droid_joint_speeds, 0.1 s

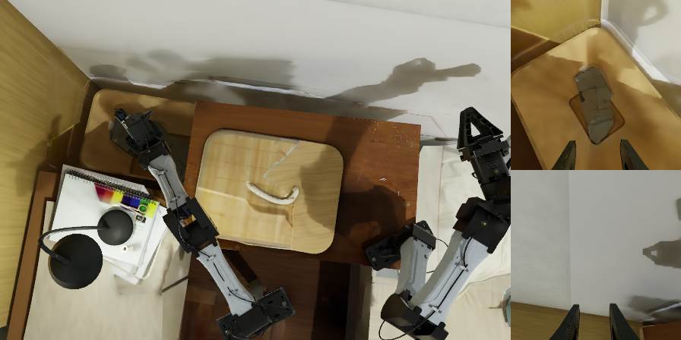R joints -58 44 54 -9 -50 78, 238 -366 416, 99 -14 1, -2 -22 -98, 29. L joints 6 165 135 -20 -10 -11, 664 326 -58, 61 24 -76, 36 -93 0, 43. Camera 208 132 1248, 14 -7 -99, -43 -90 0

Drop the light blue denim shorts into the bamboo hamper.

[0.00, 0.00, 0.00, 0.00, 0.00, 0.00, 0.67, 0.00, 0.00, 0.02, -0.01, 0.00, 0.00, 0.53]
